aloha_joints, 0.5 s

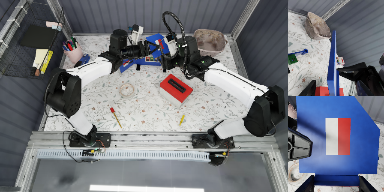R joints 35 80 63 -17 0 7, 351 -63 225, 68 48 -55, 51 -85 -11, 60. L joints -27 94 65 14 39 -45, 376 -10 252, 38 -90 -21, -47 -38 79, 57. Camera -196 23 840, 47 2 -88, 1 -100 -1
[-0.480, 1.642, 1.129, 0.243, 0.683, -0.780, 0.63, 0.607, 1.389, 1.097, -0.300, 0.001, 0.114, 0.66]

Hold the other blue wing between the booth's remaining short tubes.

[-0.480, 1.655, 1.129, 0.244, 0.674, -0.784, 0.00, 0.606, 1.391, 1.105, -0.312, -0.002, 0.118, 0.88]
